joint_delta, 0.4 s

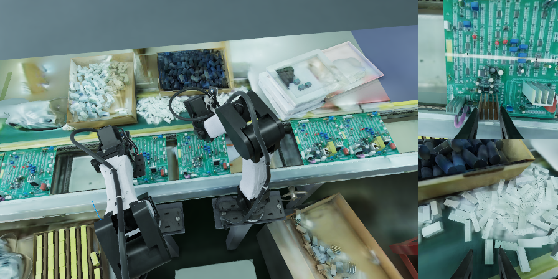R joints 25 100 37 14 33 32, 375 -81 274, 73 -24 -64, -32 -95 -1, 26. L joints 18 53 26 -46 4 15, 168 206 288, 29 3 -96, 6 -100 -1, 23. Camera -202 3 1106, 49 -7 -87, -12 -99 1

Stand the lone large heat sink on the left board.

R501507494506501500500 L502502495510502500490
